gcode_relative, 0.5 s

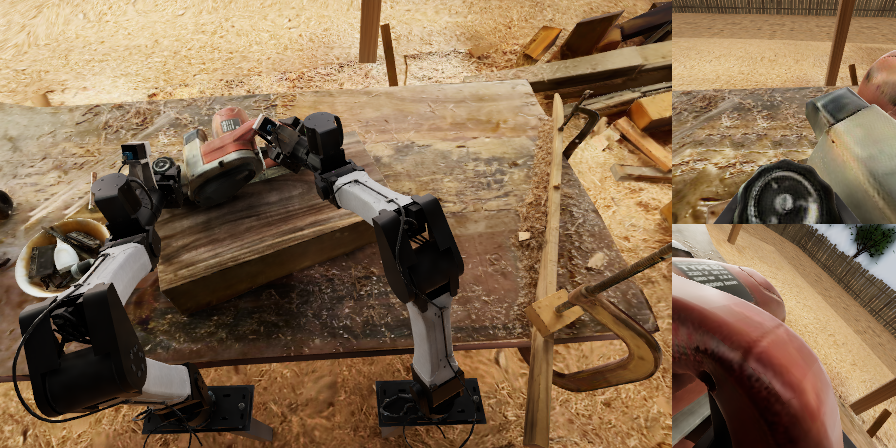R 529 76 230, 72 66 -21, 65 -55 52, 57. L 443 313 216, 97 -1 -22, -1 -100 0, 50. Camera -101 -49 826, 54 -1 -84, -3 -100 -1

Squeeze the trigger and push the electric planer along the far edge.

T1 G91 G1 X-4.9 Y14.6 Z-1.6 A-0.1 B0.2 C0.0 S52.5
T2 G91 G1 X-4.6 Y15.9 Z0.1 A0.1 B0.0 C0.5 S39.1
